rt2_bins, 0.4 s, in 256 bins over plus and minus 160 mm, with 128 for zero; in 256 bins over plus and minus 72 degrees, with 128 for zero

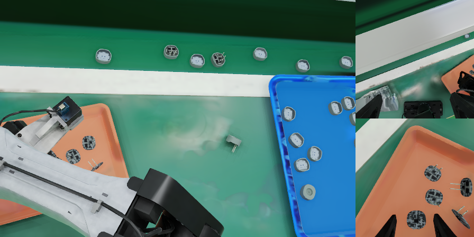R 168 83 21, 46 -26 -85, -48 -88 0, 53. L 189 353 302, 47 -1 -88, 0 -100 1, 94. Camera 0 1 705, 40 -15 -90, 25 -93 26

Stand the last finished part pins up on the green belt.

0 126 129 157 130 128 132 112 128 128 128 128 128 128 0
